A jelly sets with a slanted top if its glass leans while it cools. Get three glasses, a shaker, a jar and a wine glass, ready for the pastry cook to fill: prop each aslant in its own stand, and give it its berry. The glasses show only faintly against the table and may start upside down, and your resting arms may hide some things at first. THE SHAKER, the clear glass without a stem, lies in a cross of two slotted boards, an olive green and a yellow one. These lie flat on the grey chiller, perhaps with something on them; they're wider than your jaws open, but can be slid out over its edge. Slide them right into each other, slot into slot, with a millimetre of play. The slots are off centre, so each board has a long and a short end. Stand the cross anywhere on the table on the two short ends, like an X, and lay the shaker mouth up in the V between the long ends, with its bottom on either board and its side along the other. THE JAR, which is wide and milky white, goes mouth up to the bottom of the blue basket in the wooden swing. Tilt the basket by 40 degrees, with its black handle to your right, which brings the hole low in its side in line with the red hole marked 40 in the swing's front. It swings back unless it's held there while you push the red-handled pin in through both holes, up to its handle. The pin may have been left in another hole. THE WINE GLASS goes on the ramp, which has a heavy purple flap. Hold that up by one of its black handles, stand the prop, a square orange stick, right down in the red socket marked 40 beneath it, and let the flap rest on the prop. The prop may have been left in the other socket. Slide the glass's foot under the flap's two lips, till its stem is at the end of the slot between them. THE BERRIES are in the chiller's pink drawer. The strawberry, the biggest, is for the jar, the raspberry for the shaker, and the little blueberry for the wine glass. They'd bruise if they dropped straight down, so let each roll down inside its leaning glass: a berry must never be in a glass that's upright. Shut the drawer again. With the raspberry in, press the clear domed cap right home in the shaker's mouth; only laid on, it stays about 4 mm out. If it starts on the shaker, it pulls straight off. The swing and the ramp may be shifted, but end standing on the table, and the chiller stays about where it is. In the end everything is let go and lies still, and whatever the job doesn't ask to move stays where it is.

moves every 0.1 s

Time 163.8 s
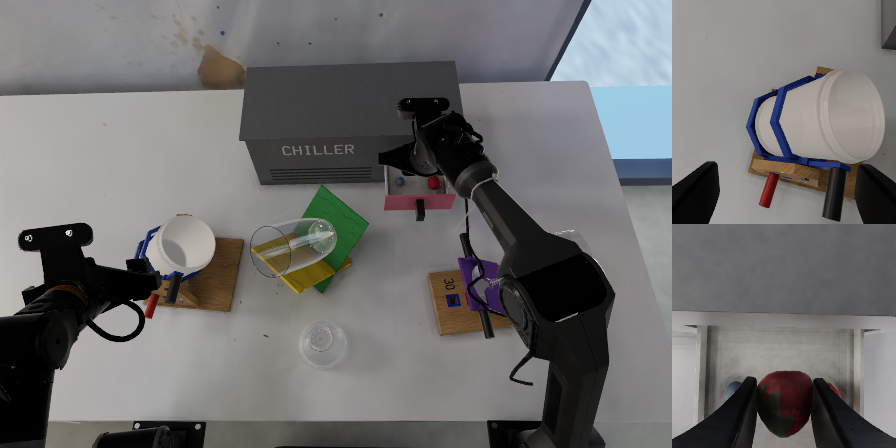C563 R534686376501591542600499500029 L418654315490578562599503512076

R499497497
R499497497
R499497497
R499497497
R500499498
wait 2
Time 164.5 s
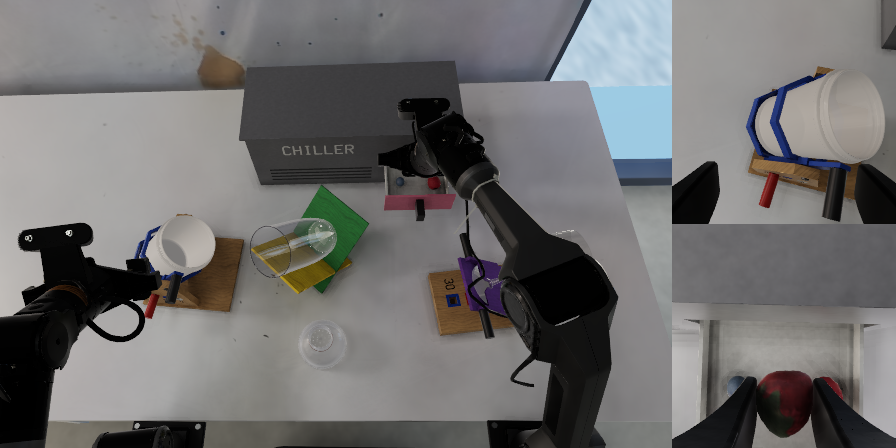C563 R534686375501591542600499500029 L418654315490578562599503512076

hold
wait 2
R487494501501496501500
R475489501502492501500
R453479499503485502500
R438473498505479503500
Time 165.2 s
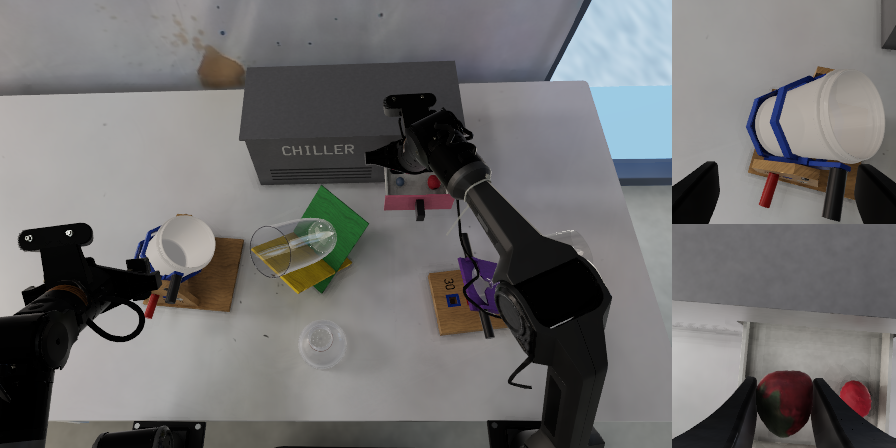C563 R525680375495589544600502509029 L418654315490578562599503512076

R429472493505475503500
R426472488505474503500
R427473483505474503500
R428472479506474503500
R431472474506474503500
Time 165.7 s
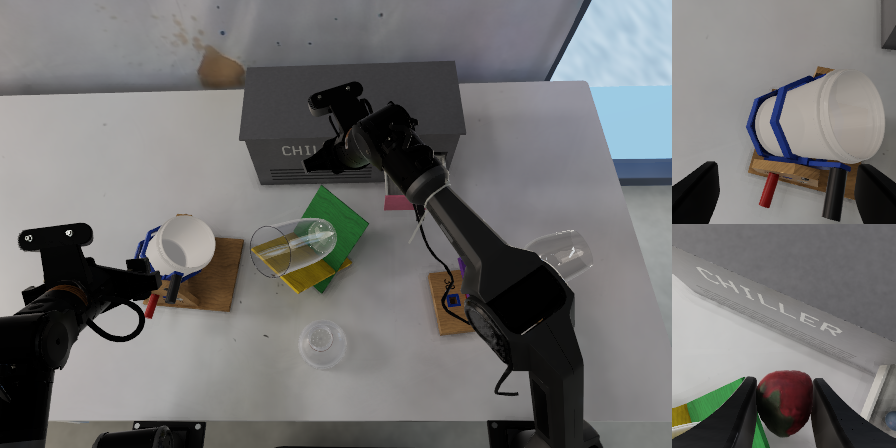C563 R495667369473585546590505543029 L418654315490578562599503512076

R432471470507474503500
R434471465507474503500
R436471462507474504500
R437478457507473504500
R437485454507472503500
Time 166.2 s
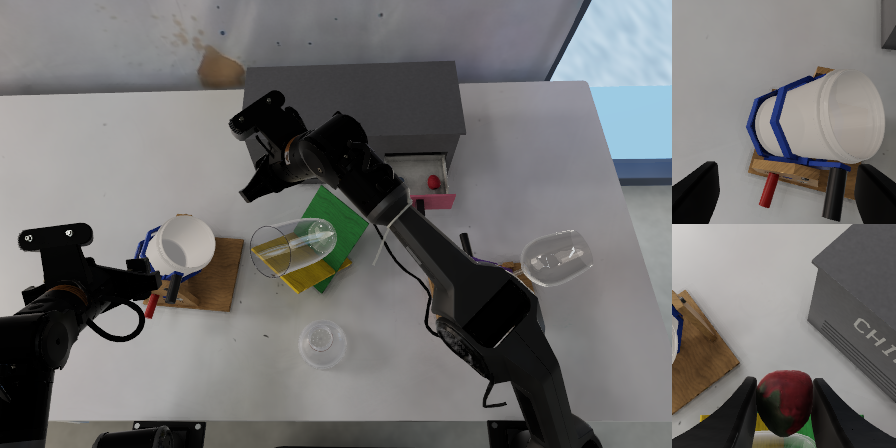C563 R467654354452578540568504573029 L418654315490578562599503512076

R439508454506473502500
R442527456505474501500
R450545462504478500500
R457553467503481500500
R469546477503487500500
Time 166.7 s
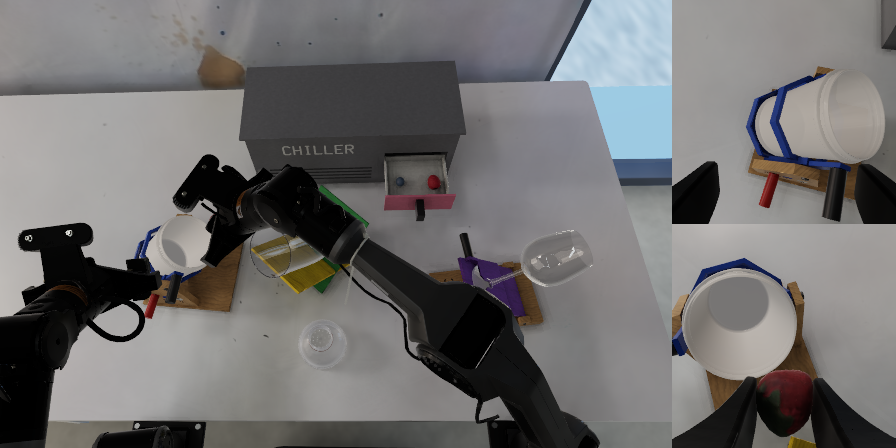C563 R449664337441576526543502590029 L418654315490578562599503512076

R478536484502491500500
R487519494502495501500
R492508499502498502500
R495503502
R496502503
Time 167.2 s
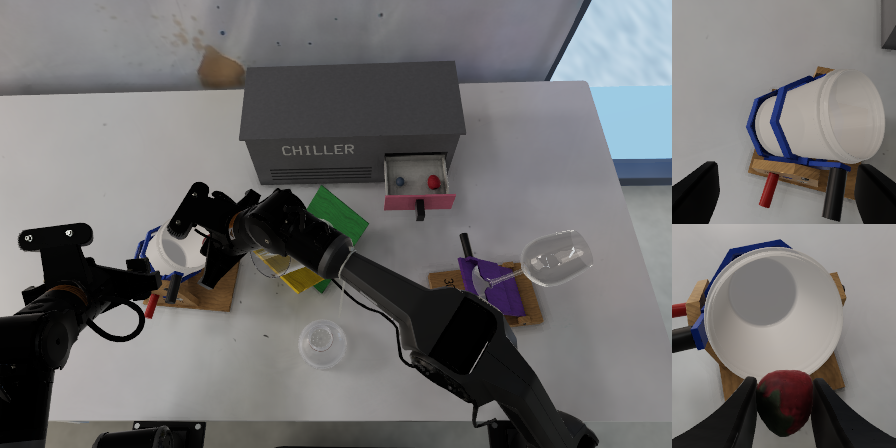C563 R444674332440577522536501593029 L418654315490578562599503512076

R497501504
R497500504
R498501503
R499502502
R499502501
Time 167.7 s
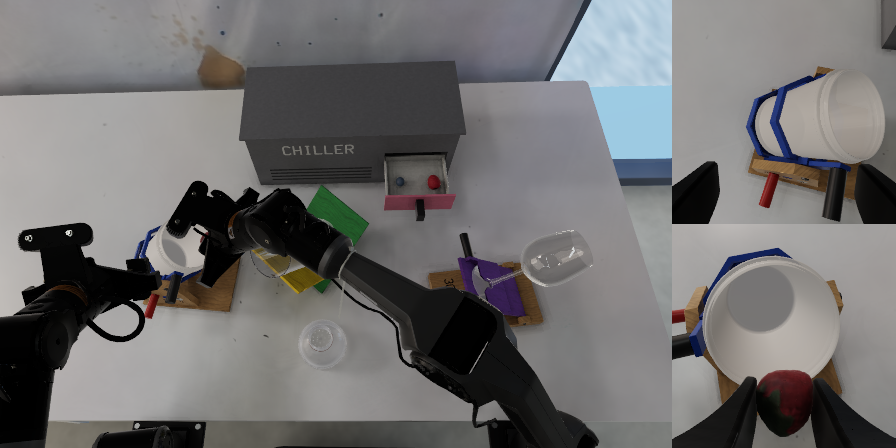C563 R443673332438575523535500594029 L418654315490578562599503512076

R500503500
R500502500
hold
hold
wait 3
R495506501
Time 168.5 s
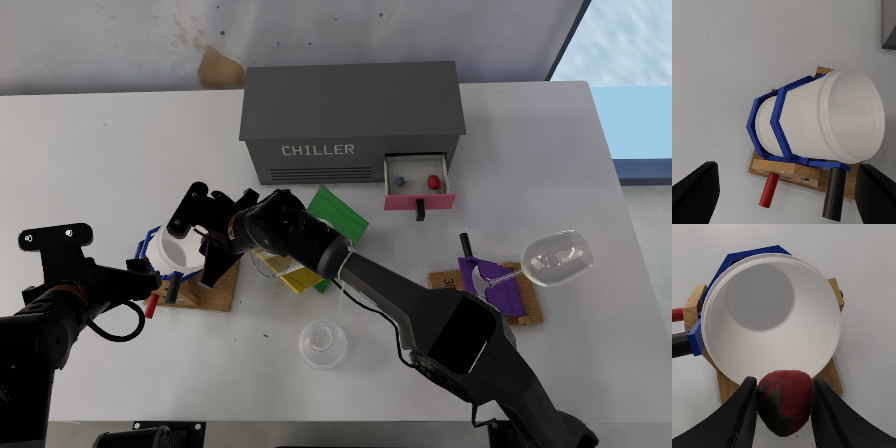C563 R443674332439576523535500594029 L418654315490578562599503512076

R490512503500500499500
R486516505
R485516505
R486515503500500498500
R488514503
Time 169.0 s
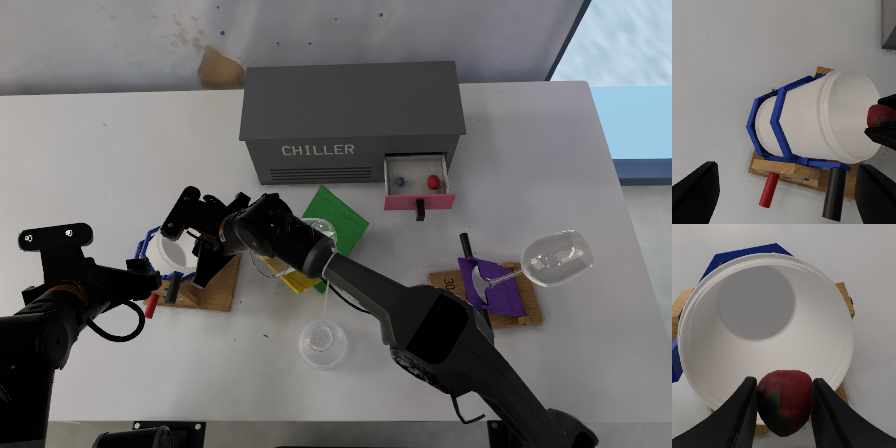C563 R437681335439576523535500594029 L418654315490578562599503512076

R493509501
R498504499
R501500499500500499514
R501498499500500499510
R501497499
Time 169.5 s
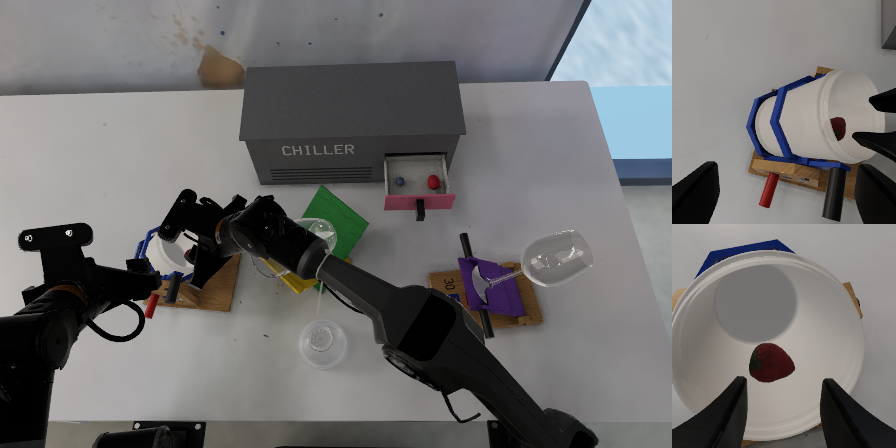C563 R436683335440577523535500594039 L418654315490578562599503512076

R501497499
R501499499
hold
hold
hold
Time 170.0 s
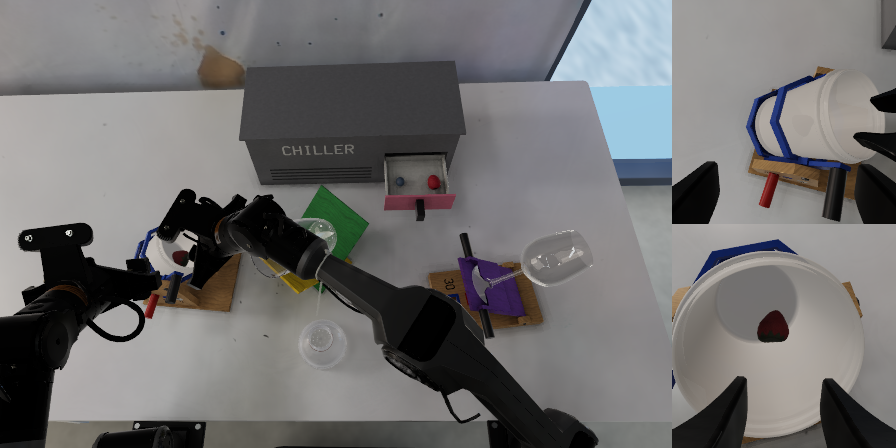C563 R436683335440577523535500594039 L418654315490578562599503512076

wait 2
R508490500
R517481500500501500500
R527472504500503500495
R533465510500505500495
R545462528499512500495
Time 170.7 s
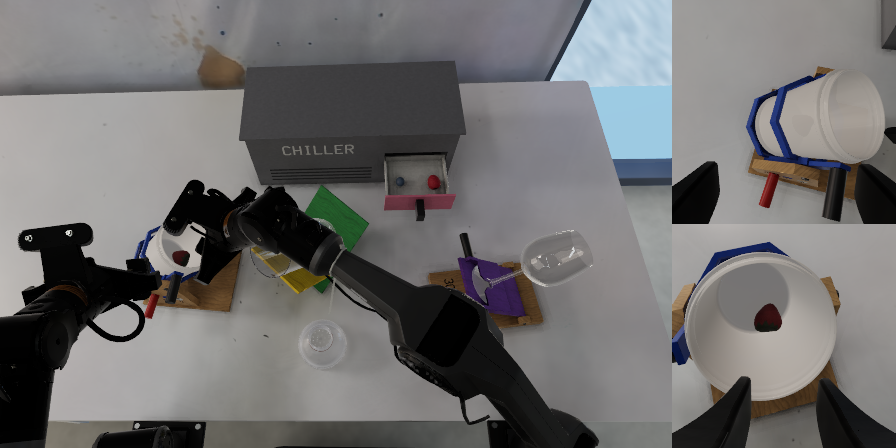C563 R443674335441577524538500593034 L418654315490578562599503512076

R554463541498518499495
R563465548497522498495
R567466549497524498495
R570470546497526498500
R573475544497527499500
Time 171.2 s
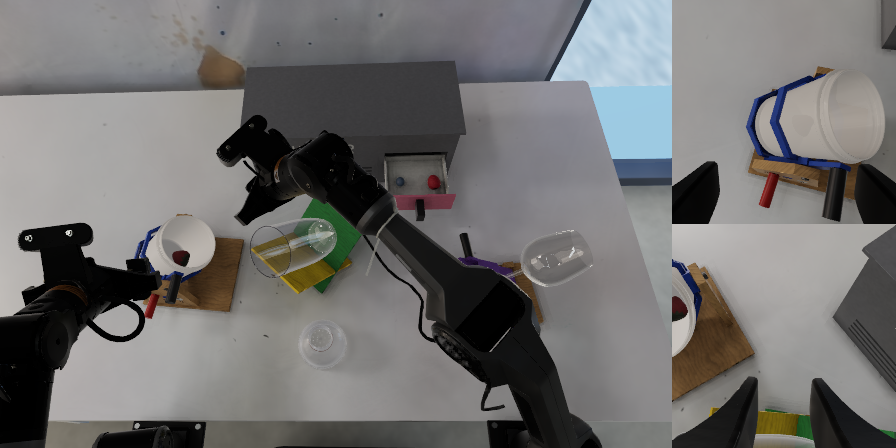C563 R468662353453580537564502577028 L418654315490578562599503512076

R575489542496528498500
R577503540495528497500
R576523534493527496500
R574536529492526495500
R571543523493524495500
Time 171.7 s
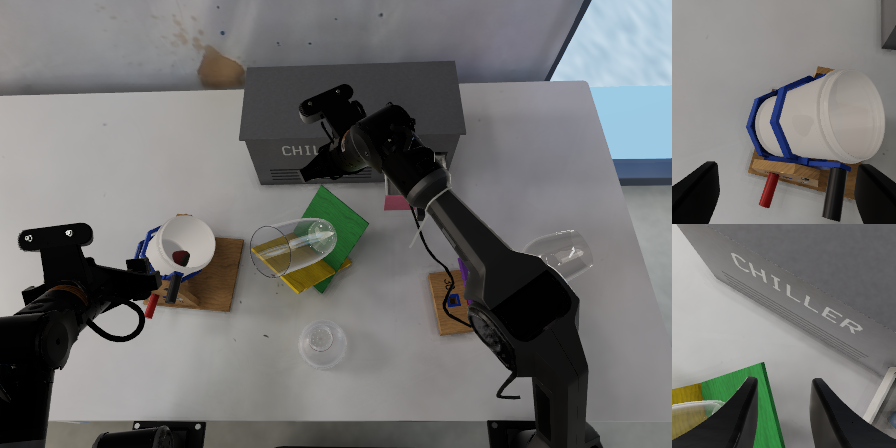C563 R498668367474586543588503547027 L418654315490578562599503512076

R568545519495523496500
R566544512496521497500
R564543508496520497500
R551532504497515498500
R538522502499511499500
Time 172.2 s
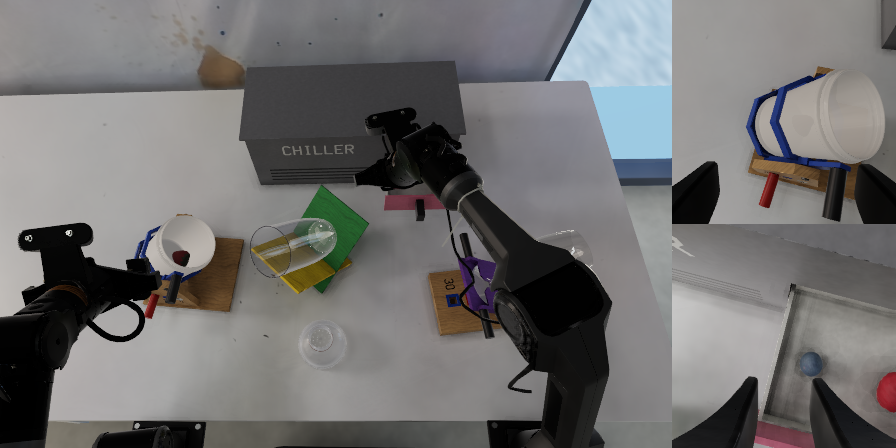C563 R523687369492592539598500521027 L418654315490578562599503512076

R521509501501506500500
R510501502502503501500
R504497503
R503496503
R503497502
R503496502
